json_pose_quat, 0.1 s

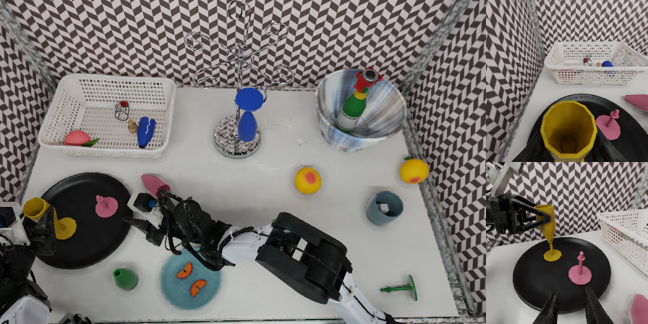R 270 239 101, 30 95 -13, 95 -30 -1, 29. L 260 431 137, 98 1 -21, 1 -100 -1, 46. Camera -12 4 851, 49 -4 -87, -2 -100 3
{"right": {"position": [0.270, 0.239, 0.101], "rotation": [0.393, -0.607, -0.443, -0.530], "gripper": 0.029}, "left": {"position": [0.260, 0.431, 0.137], "rotation": [0.008, -0.777, 0.001, -0.630], "gripper": 0.046}}

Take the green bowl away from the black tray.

{"right": {"gripper": 0.030}, "left": {"position": [0.249, 0.421, 0.099], "rotation": [-0.024, -0.802, -0.036, -0.596], "gripper": 0.000}}
